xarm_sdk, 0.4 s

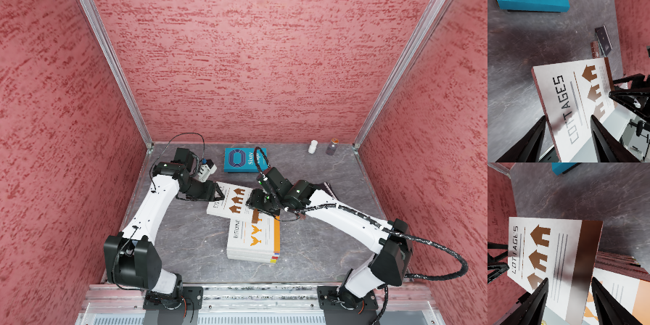R 259 21 193, 30 47 -83, -6 -86 -51, 58. L 287 165 207, 14 -59 -79, -33 -79 53, 62. Camera -139 71 925, 63 -1 -77, 0 -100 1
right.set_servo_cartesian([259.0, 21.3, 193.2, -148.7, -13.2, -12.1])
right.set_gripper_position(538)
left.set_servo_cartesian([286.9, 164.6, 207.1, 146.5, -17.6, -11.2])
left.set_gripper_position(574)

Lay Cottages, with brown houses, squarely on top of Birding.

right.set_servo_cartesian([188.5, -9.8, 240.0, -136.6, -16.7, -6.0])
right.set_gripper_position(531)
left.set_servo_cartesian([215.2, 78.5, 231.7, 140.1, -23.3, -4.4])
left.set_gripper_position(563)
